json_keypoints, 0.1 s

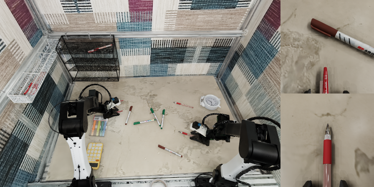R 256 -253 14, 28 69 -67, 93 -37 0, 32. L 436 205 16, 17 -73 -66, -97 -24 1, 35. Camera -113 56 880, 63 -1 -78, -3 -100 -1
{"right": {"points": [222.5, -334.9, 95.0, 231.5, -242.9, 14.2, 279.7, -262.2, 14.3]}, "left": {"points": [414.7, 292.4, 95.4, 408.9, 198.1, 16.3, 462.4, 211.4, 15.8]}}

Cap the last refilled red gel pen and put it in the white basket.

{"right": {"points": [222.9, -334.6, 94.1, 232.4, -242.8, 13.2, 280.3, -262.2, 13.2]}, "left": {"points": [414.9, 292.9, 93.7, 409.5, 199.8, 13.3, 463.1, 213.6, 12.8]}}
